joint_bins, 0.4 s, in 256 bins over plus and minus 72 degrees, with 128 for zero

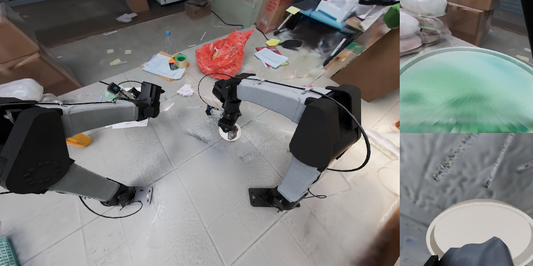R joints 30 119 92 -71 0 -31, 309 -130 49, -12 -8 -99, 87 -48 -7, 41. L joints -17 103 57 -8 -77 -62, 391 359 148, 42 89 -18, 91 -39 15, 80. Camera 48 5 553, 42 0 -91, 1 -100 0

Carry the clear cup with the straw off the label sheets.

154 113 103 137 128 128 54 120 111 105 186 165 184 172
